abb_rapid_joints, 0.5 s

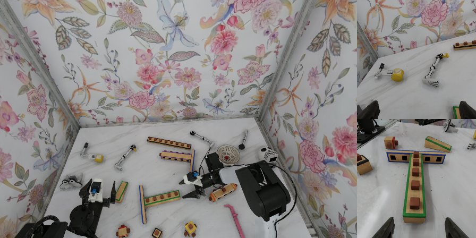R joints 17 114 54 -7 -68 -68, 292 -51 45, -14 93 -35, 99 16 4, 59. L joints -2 88 0 81 0 14, 319 293 109, 99 -3 -11, -6 -97 -25, 93. Camera -60 -28 866, 70 -3 -72, -6 -100 -2
T_ROB_R: MoveAbsJ [17.2,113.8,54.0,-7.4,-68.2,-68.2], vmax, fine, tool0;
T_ROB_R: g_MoveTo 58.5;
T_ROB_L: MoveAbsJ [-2.2,87.7,0.0,81.1,-0.2,14.4], vmax, fine, tool0;
T_ROB_L: g_MoveTo 93.0;

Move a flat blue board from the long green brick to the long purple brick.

T_ROB_R: MoveAbsJ [21.1,114.7,51.7,2.9,-67.1,-58.2], vmax, fine, tool0;
T_ROB_R: g_MoveTo 57.9;
